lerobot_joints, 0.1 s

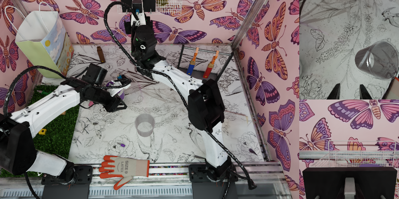R joints 40 124 106 37 37 -14, 541 3 401, 97 1 26, 1 -100 2, 12. L joints -26 88 60 -40 31 18, 265 77 138, 7 -63 -78, -78 -52 34, 27. Camera -93 -21 849, 47 -2 -88, -2 -100 2
{"right_j1.pos": 40.1, "right_j2.pos": 123.6, "right_j3.pos": 106.0, "right_j4.pos": 36.8, "right_j5.pos": 37.2, "right_j6.pos": -13.9, "right_grip.pos": 13, "left_j1.pos": -26.3, "left_j2.pos": 87.6, "left_j3.pos": 60.4, "left_j4.pos": -40.2, "left_j5.pos": 31.3, "left_j6.pos": 18.1, "left_grip.pos": 29}

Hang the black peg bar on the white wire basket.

{"right_j1.pos": 39.4, "right_j2.pos": 125.9, "right_j3.pos": 109.7, "right_j4.pos": 35.3, "right_j5.pos": 37.0, "right_j6.pos": -13.4, "right_grip.pos": 0, "left_j1.pos": -26.3, "left_j2.pos": 87.6, "left_j3.pos": 60.4, "left_j4.pos": -40.2, "left_j5.pos": 31.3, "left_j6.pos": 18.1, "left_grip.pos": 29}
